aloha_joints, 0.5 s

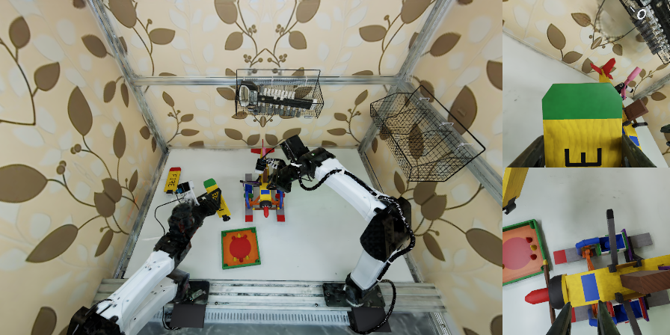R joints 32 102 96 -55 -24 -41, 329 -16 223, 15 58 -80, 98 -19 4, 21. L joints -18 44 16 16 1 -41, 297 200 212, 92 -34 -19, -14 -76 64, 62. Camera -124 31 871, 64 3 -77, 2 -100 -2
[-0.318, 0.761, 0.282, 0.285, 0.011, -0.708, 0.65, 0.566, 1.777, 1.669, -0.962, -0.415, -0.710, 0.22]

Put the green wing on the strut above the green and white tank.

[-0.317, 0.733, 0.280, 0.338, 0.001, -0.699, 0.21, 0.778, 1.522, 1.209, -0.350, -0.207, -0.139, 0.23]
